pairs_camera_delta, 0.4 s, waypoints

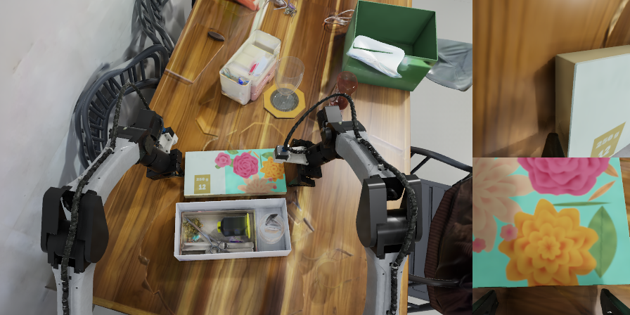R 157 35 958, -55 37 75, -3 -90 43, 93. L -162 48 953, 44 37 81, 90 -22 -39, 0. Camera 897, -1 -44 -90

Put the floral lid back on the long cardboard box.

R: position x=-29 y=+2 z=-11 rotation rx=-0.5 ry=-5.9 rz=+0.1 grip=+1 | L: position x=+33 y=-2 z=-12 rotation rx=+0.8 ry=+6.7 rz=+0.1
